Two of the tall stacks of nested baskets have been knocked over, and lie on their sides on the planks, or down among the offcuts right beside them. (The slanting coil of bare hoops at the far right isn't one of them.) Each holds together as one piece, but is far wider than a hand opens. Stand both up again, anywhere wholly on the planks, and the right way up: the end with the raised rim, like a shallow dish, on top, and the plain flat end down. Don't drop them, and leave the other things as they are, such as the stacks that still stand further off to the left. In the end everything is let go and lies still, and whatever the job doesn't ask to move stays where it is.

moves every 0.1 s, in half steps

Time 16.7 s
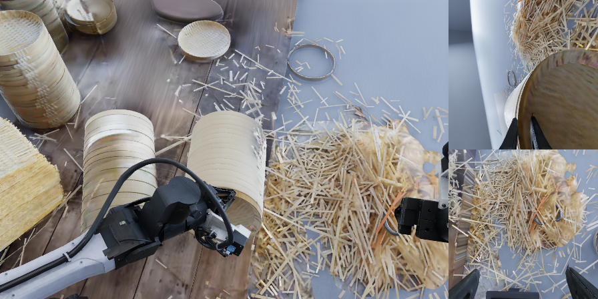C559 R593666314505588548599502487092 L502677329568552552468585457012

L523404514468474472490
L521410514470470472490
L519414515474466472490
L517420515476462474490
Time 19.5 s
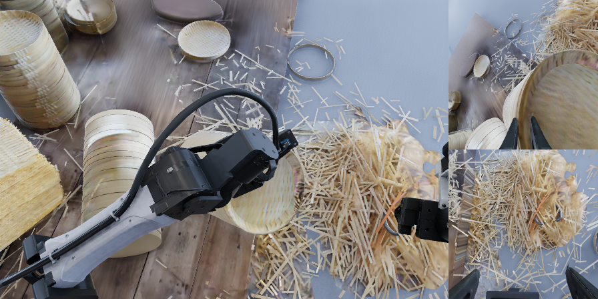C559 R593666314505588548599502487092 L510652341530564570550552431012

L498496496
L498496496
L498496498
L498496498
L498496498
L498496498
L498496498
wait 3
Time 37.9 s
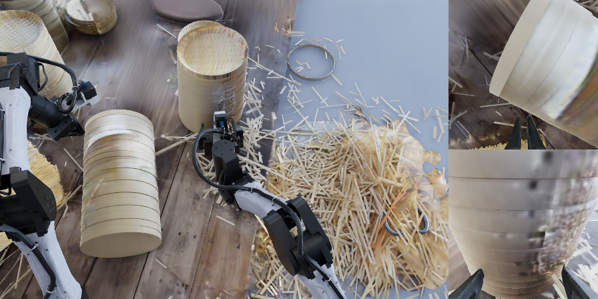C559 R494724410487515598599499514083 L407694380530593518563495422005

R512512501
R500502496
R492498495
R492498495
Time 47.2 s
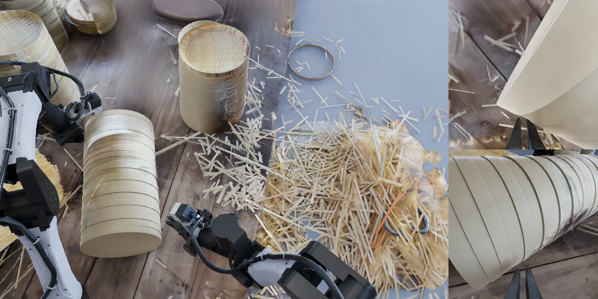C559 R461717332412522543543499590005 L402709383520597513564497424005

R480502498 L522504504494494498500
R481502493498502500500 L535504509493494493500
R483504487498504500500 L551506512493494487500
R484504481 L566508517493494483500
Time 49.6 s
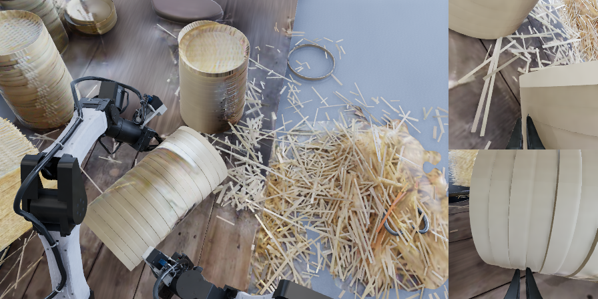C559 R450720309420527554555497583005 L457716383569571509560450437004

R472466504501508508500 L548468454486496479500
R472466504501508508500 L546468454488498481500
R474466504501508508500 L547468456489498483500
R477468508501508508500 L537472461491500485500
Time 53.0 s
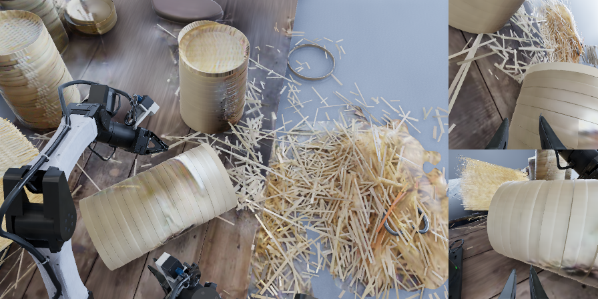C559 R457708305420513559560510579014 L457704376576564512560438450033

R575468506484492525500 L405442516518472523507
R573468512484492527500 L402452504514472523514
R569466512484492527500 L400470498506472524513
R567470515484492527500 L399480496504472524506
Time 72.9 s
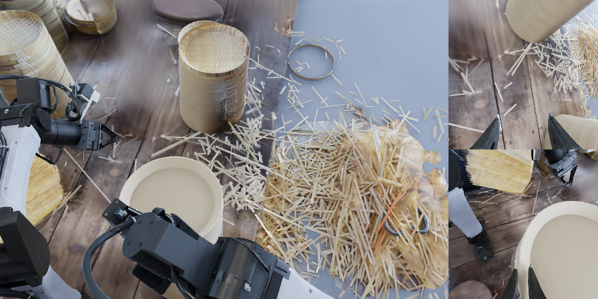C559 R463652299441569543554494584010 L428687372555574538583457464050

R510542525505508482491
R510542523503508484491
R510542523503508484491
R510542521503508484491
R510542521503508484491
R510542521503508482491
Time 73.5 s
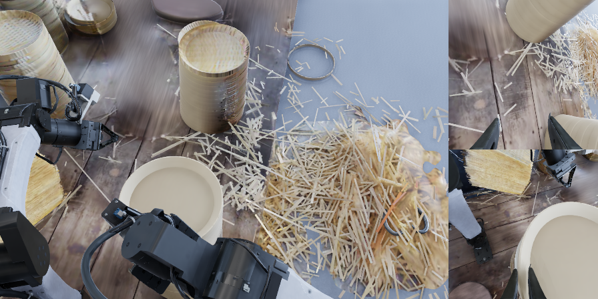C559 R462651299442568544554493584010 L428687372555574538583457464050

R512542523501506484491
R510540523501506484491
R512542523501506484491
R500500500500500500491
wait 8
R499506492502500500491
R498510480504500500491
R498516472506500498491
R499518468
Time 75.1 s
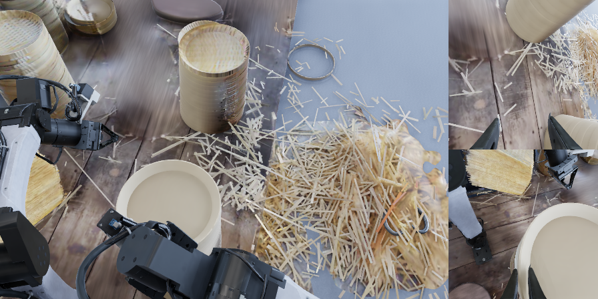C559 R461653297442567546554489584010 L428687372555574538583457464050

R502514478502502498514
R505510486498502500511
R507506491496502500508
R507496491
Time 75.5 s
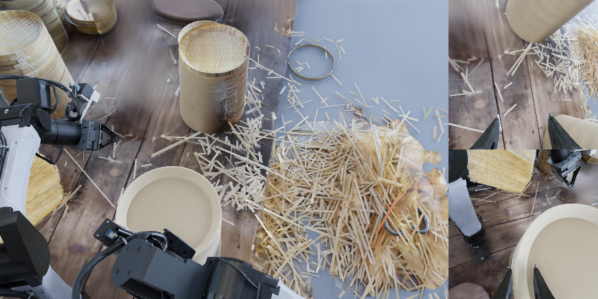C559 R461655296443568547553487584021 L428687372555574538583457464050

R507494491
R507494491
R507494491496500504529
R507494493498500504529
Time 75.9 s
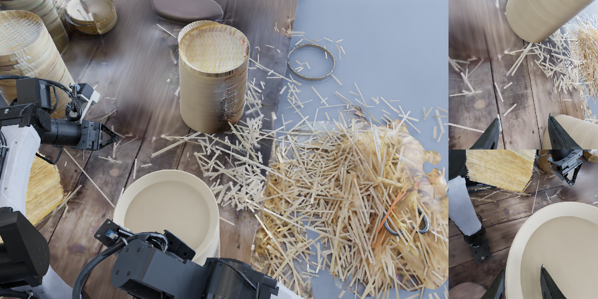C559 R461656295444569547554487583042 L428687372555574538583457464050

R507488493498500504514
R503484492498498506500
R501478492499498508500
R501480492499496508500
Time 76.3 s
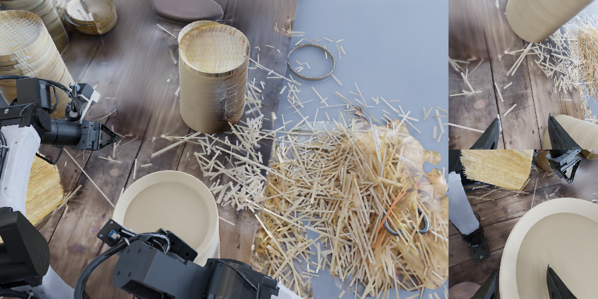C559 R462657296445569547555487583049 L428687372555574538583457464050

R499482492498496506500
R497490492
R494494494
R494494496
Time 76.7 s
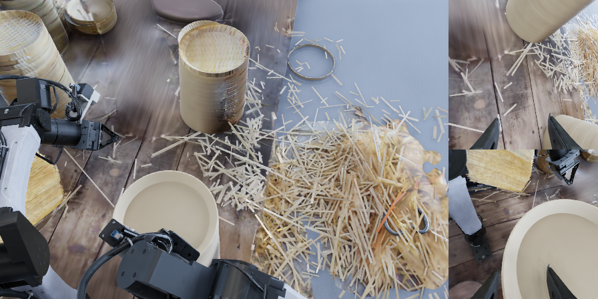C559 R462655295443568547554488583049 L428687372555574538583457464050

R498474502503498508500
R504454506505500514500
R519436513507500517500
R535420517508502521500
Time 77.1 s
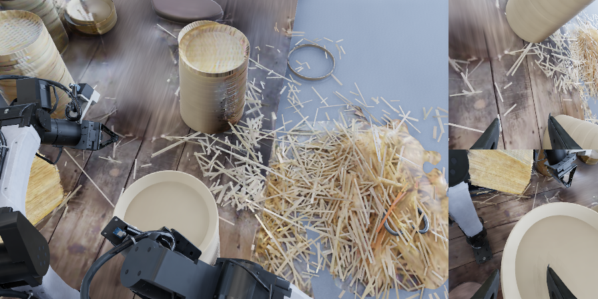C559 R464651296441566547555490583049 L428687372555574538583457464050

R558422521508504519500
R572432522505506516500
R574452522505506512500
R574482520500506504500
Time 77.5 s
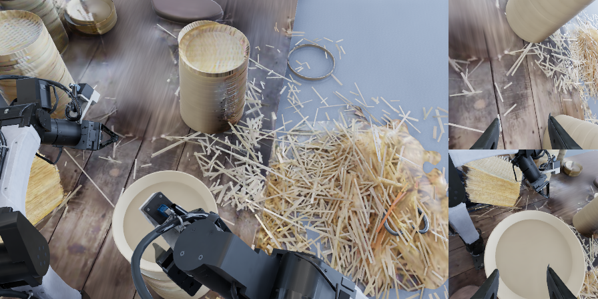C559 R477638299437557553561494579049 L428687372555574538583457464050

R572504518500506500500
R572510516498504498500
R573508514498504500500
R575506512500504502500
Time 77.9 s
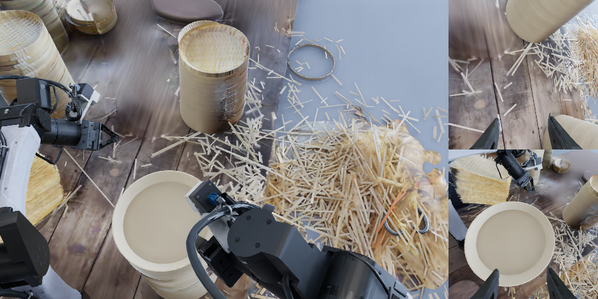C559 R491637302439556556566496575049 L428687372555574538583457464050

R569508511
R543508509500500498500
R531510508498498498500
R525518508
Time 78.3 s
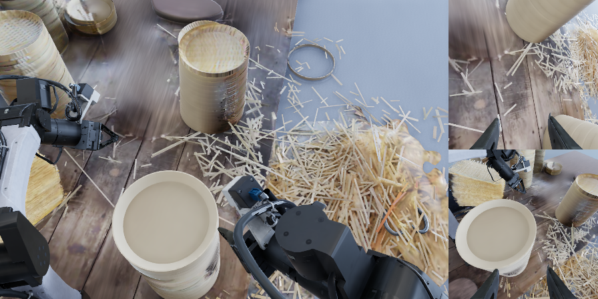C559 R501635304439553559569498573049 L428687372555574538583457464050

R527520508498498496500
R522516504
R518514505498498496500
R513514507
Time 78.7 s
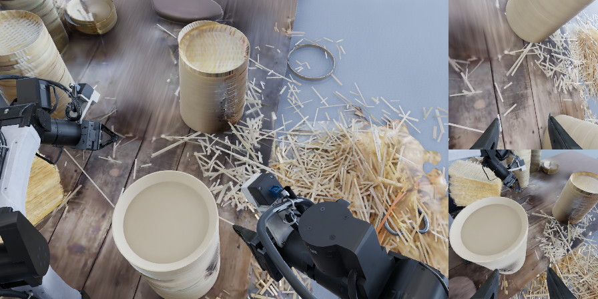C559 R506635304439552560570499572049 L428687372555574538583457464050

R508518505498498494500
R508520505498496494500
R510518505498498494500
R510516505498498494500
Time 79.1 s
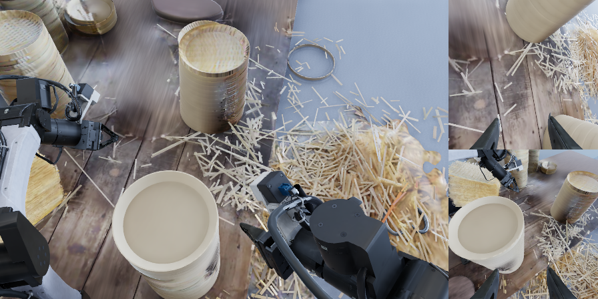C559 R509635305439552560570500571049 L428687372555574538583457464050

R504516504498496494500
R500520504498496494500
R496522502495496492500
R494522502495496492500
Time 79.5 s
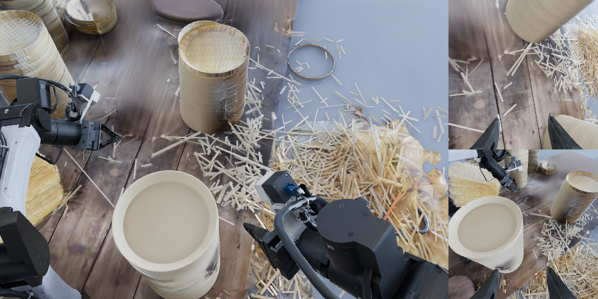C559 R510635305439552560570500571049 L428687372555574538583457464050

R494518504498496494500
R494518504498498494500
R494518504498498494500
R494512504
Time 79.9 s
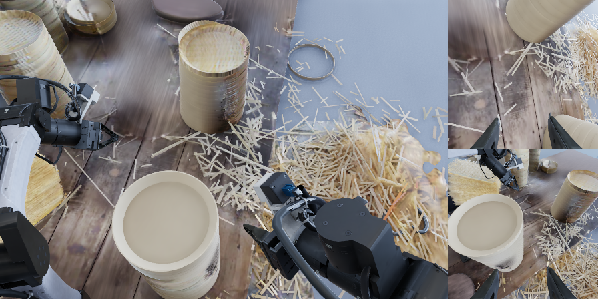C559 R510636305439553559570500572049 L428687372555574538583457464050

R494510504
R496510504
R498506502
hold
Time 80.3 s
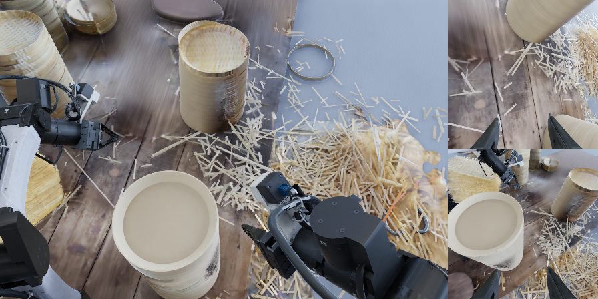C559 R509637305439554559569499572049 L428687372555574538583457464050

hold
hold
hold
hold
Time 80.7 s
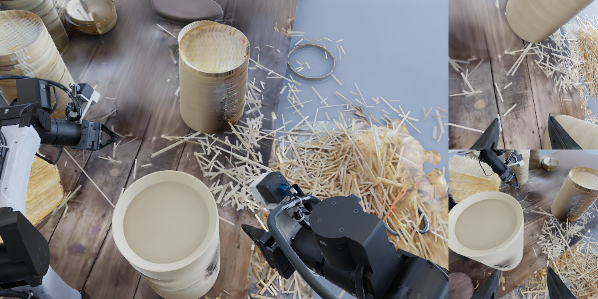C559 R509637305440554558569499572049 L428687372555574538583457464050

hold
hold
hold
hold
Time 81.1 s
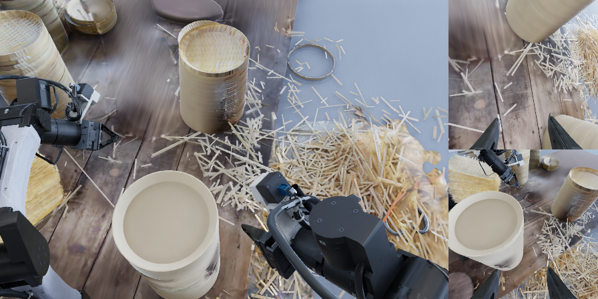C559 R509638305440554558569499572049 L428687372555574538583457464050

hold
hold
hold
hold
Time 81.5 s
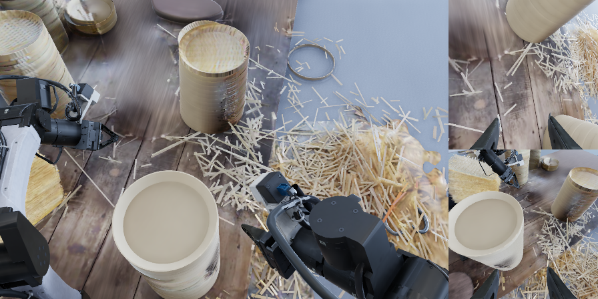C559 R509638305440554558569499572049 L428687372555574538583457464050

done
